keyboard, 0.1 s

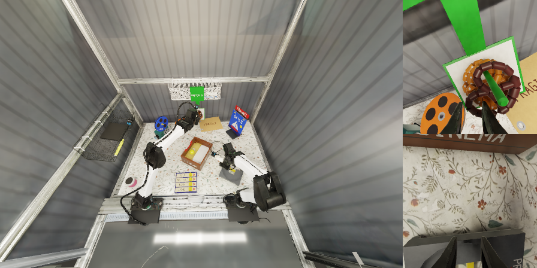R 140 834 387, -22 94 27, 47 -14 87, 30. L -73 648 714, 9 42 90, 92 30 -23, 23. Camera 901, -2 78 63, 100 2 0

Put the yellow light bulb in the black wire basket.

R> x1 L> s1 x1
